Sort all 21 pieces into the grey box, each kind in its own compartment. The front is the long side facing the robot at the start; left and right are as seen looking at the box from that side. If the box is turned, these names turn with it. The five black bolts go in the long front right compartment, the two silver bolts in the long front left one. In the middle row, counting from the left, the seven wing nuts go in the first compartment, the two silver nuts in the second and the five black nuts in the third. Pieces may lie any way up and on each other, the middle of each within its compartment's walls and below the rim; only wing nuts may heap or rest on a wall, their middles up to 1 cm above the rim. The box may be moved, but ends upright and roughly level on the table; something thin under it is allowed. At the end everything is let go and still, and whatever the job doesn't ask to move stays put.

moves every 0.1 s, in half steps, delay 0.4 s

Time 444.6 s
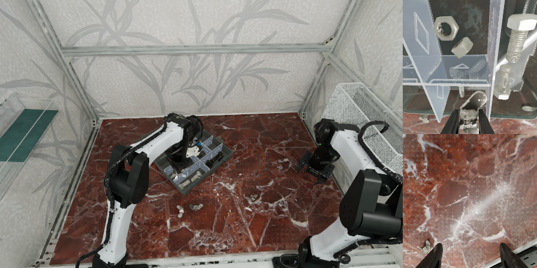C548 R599676348499600499574500432059 L475690366486599497565507424019

L480520517507498510490
L481520514507498510490
L481516514505498511490
L479512513504498509490
L479506513504498509490
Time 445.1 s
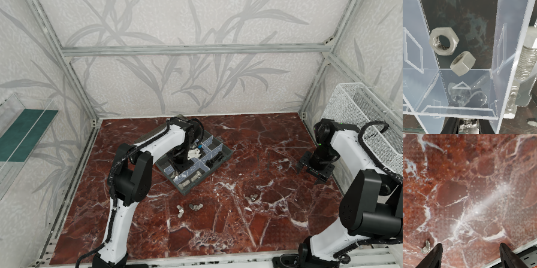C548 R599676348499600499574500432059 L476695368486599498565507424019

L481502511506498508490
L481502511504500509490
L481502511506500508490
L481502511506498508490
L485502506504498505490
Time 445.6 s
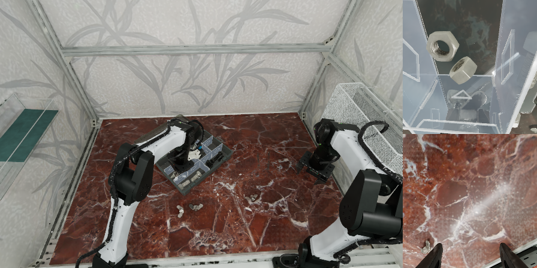C548 R599676348499600499574500432059 L476697369486599498565508425019

L490502503
L494500499
hold
hold
hold
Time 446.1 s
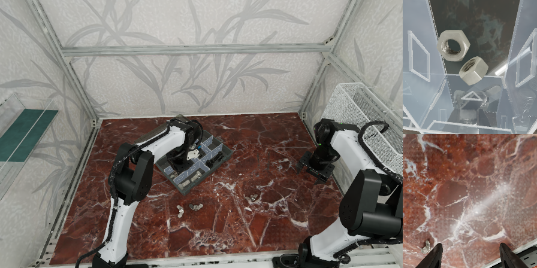C548 R599676348499600499574500432059 L474697370483599500565511425019

L500498497500500500514
L500496497500500500507
L500496497500500500506
L502494499
L497472492
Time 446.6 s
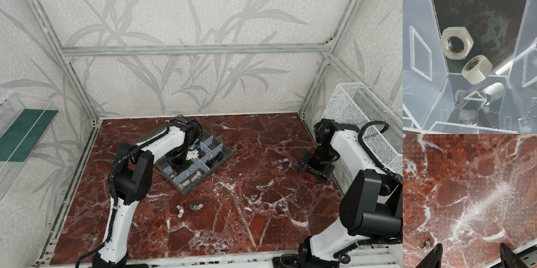C548 R599676348499600499574500432059 L474697370482598500565512425019

L495450486
L491416477
L488384474
L501378477507506492500
L513390478506508488500
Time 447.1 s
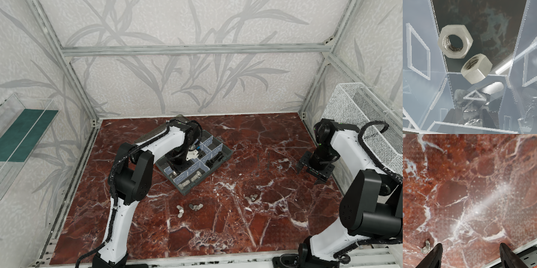C548 R599676348499600499574500432059 L473697369482598499565512425026

L542426469504514485500
L567456463500518483500
L570472466500518483500
L581476468500518480509
L583480471502514479509
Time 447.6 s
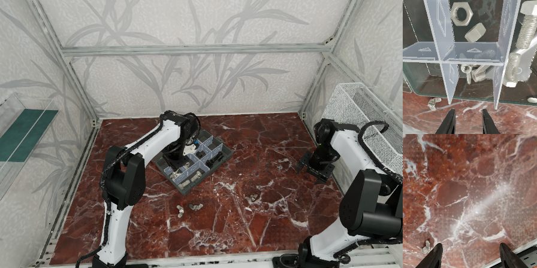C548 R599676348499600499574500432059 L472683366482598500565512425026

L596480472503516478506
L580480481505512479500
L589484482506512478511
L591490483505510476511
L603494481505510476506
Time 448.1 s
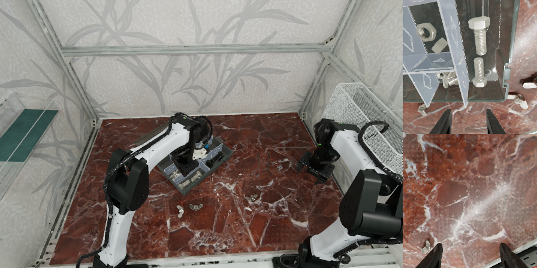C548 R599676348499600499574500432059 L483682359487599500558507419034

L588494488505508479500
L591502485503510480510
L593510484502510479510
L605514480502512479506
L590508484501510482500
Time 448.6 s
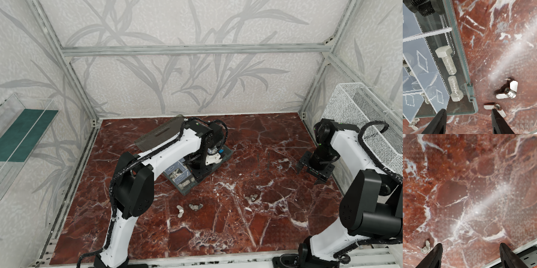C548 R599676348499600499574500432059 L497682354495600502552505414045

L594506483502510479505
L595508485502510479505
L606510482503512478500
L591508485503510480500
L595510480502510479500
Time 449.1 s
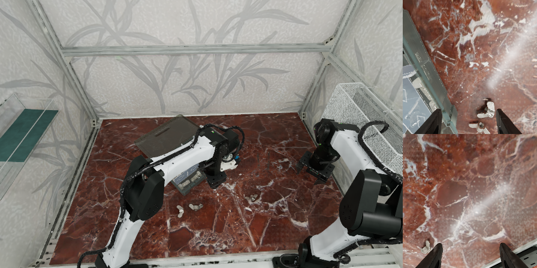C548 R599676348499600499574500432059 L511684350502600504545502411056

L596510482502512479500
L607512481503512478500
L593510484502512479500
L593514481503512478500
L594514483503514478500
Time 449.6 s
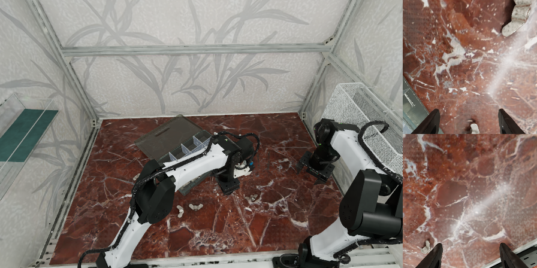C548 R599676348499600499574500432059 L524688346508600505540501408059

L601512485505514474500
L595520487505516474500
L581522488505516476500
L564518495503512478500
L549522499501510484500
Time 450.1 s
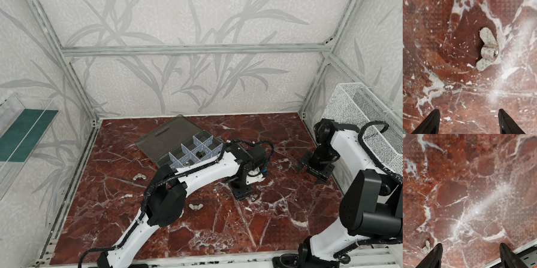C548 R599676348499600499574500432059 L537693343515599506534501406059

L539528499499508488500
L535530497498508491500
L534526495500508490500
L534518495500508490500
L532516494500508490500
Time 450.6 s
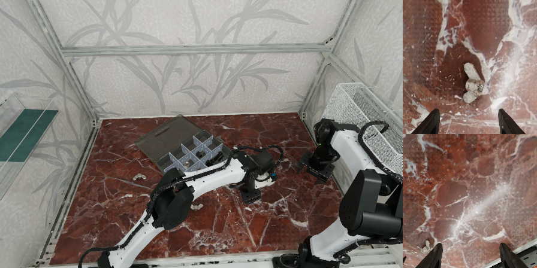C548 R599676348499600499574500432059 L546697342523597508530501405059

L530520493498508491500
L530520493498508491500
L527516493498508491500
L524510492498508491500
L523508491498508494500
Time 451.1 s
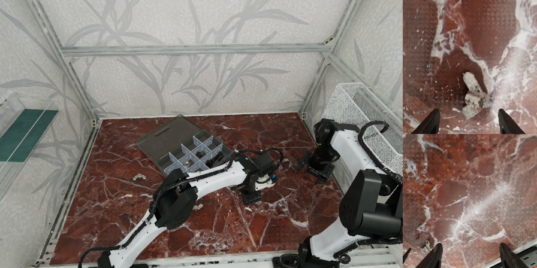C548 R599676348499600499574500432059 L548701342523597508530501405059

L522506489498508494500
L522506489498508494500
L521500492500508493500
L518496497500506493500
L512496499
